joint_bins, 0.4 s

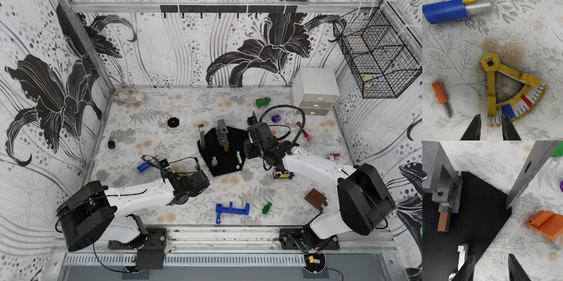R joints 35 87 51 -16 14 14, 336 -117 109, 63 14 -77, 26 -96 4, 38. L joints -57 78 37 -46 -30 -85, 182 191 52, 46 27 -84, 49 -87 -1, 21. Camera -125 39 903, 52 1 -86, 0 -100 -1

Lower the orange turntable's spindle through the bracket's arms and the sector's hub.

43 134 135 118 38 16 192 128 128 128 128 128 128 60
